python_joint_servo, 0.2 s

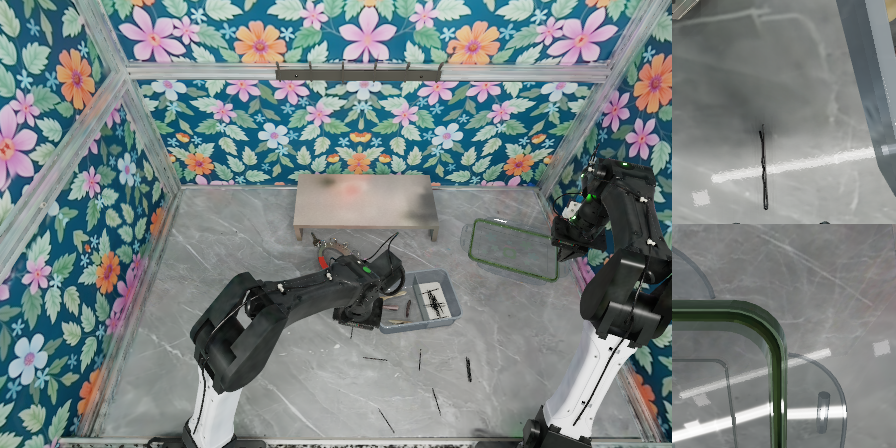R joints -21 123 120 -88 0 1, 384 -441 155, -2 1 -100, -34 -94 0, 1. L joints -49 112 80 -50 -6 -38, 273 20 56, 16 -3 -99, -18 -98 0, 31. Camera -117 69 886, 63 0 -78, 0 -100 0
right.servo_j([-0.359, 2.142, 2.094, -1.528, -0.006, 0.012])
right.gripper.move(0.001)
left.servo_j([-0.855, 1.957, 1.402, -0.869, -0.098, -0.671])
left.gripper.move(0.031)

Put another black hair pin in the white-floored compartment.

right.gripper.move(0.000)
left.servo_j([-0.851, 1.962, 1.397, -0.867, -0.103, -0.668])
left.gripper.move(0.033)
